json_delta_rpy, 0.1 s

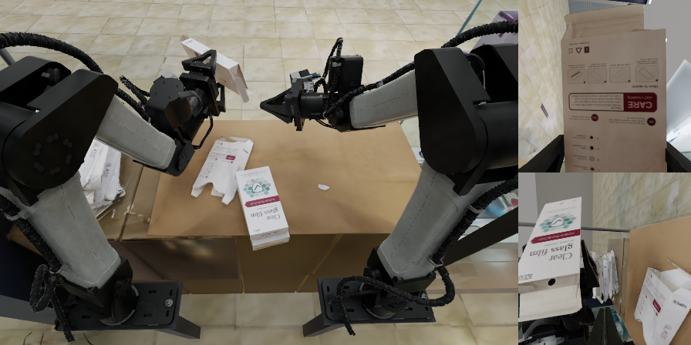R 395 -38 151, 30 93 -23, 1 -24 -97, 0. L 447 74 206, 94 -33 13, -10 11 99, 81. Camera -85 -5 555, 58 -3 -82, -2 -100 2

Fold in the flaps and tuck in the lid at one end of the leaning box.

{"right": {"position": {"x": -1.3, "y": 2.0, "z": 3.5}, "rotation": {"roll": 0.1, "pitch": -0.5, "yaw": 0.5}}, "left": {"position": {"x": -1.4, "y": -3.8, "z": 0.0}, "rotation": {"roll": 0.3, "pitch": 0.0, "yaw": -0.4}, "grip": 0.83}}
